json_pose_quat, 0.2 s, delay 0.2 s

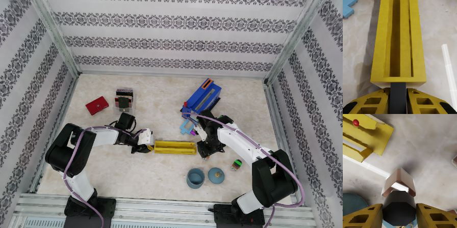R 237 -178 84, 2 1 -100, 49 -87 0, 30. L 274 77 30, 2 -76 -65, -100 0 -2, 12. Camera -121 -27 954, 53 2 -85, 5 -100 1
{"right": {"position": [0.237, -0.178, 0.084], "rotation": [0.004, -0.967, -0.255, -0.009], "gripper": 0.030}, "left": {"position": [0.274, 0.077, 0.030], "rotation": [0.286, 0.641, -0.645, 0.303], "gripper": 0.012}}

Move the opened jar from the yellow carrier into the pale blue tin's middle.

{"right": {"position": [0.170, -0.149, 0.176], "rotation": [0.004, -0.967, -0.254, -0.009], "gripper": 0.000}, "left": {"position": [0.272, 0.078, 0.029], "rotation": [0.288, 0.649, -0.641, 0.291], "gripper": 0.000}}
